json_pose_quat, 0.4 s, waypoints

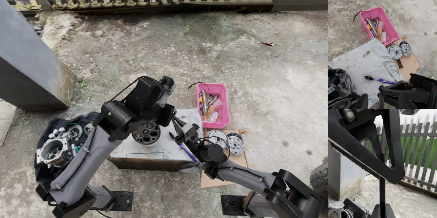R 298 28 534, 70 66 29, 64 -75 15, 7. L 308 44 583, 43 -50 -75, -53 -81 24, 40. Camera 50 47 1106, 45 3 -89, 3 -100 -2
{"right": {"position": [0.298, 0.028, 0.534], "rotation": [0.235, -0.534, -0.264, -0.768], "gripper": 0.007}, "left": {"position": [0.308, 0.044, 0.583], "rotation": [0.206, 0.907, -0.225, 0.288], "gripper": 0.040}}

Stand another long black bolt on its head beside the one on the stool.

{"right": {"position": [0.299, 0.028, 0.532], "rotation": [0.236, -0.535, -0.265, -0.767], "gripper": 0.000}, "left": {"position": [0.311, 0.044, 0.581], "rotation": [0.205, 0.908, -0.225, 0.288]}}
